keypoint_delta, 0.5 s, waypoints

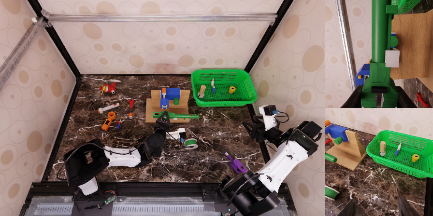R 380 650 341, -39 45 80, 90 2 43, 53. L 15 726 402, 25 5 97, -8 100 -3, 42. Camera 912, 0 85 53, 100 0 0

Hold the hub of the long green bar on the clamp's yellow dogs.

R500500500496500498504500502 L495486514505445503495528498
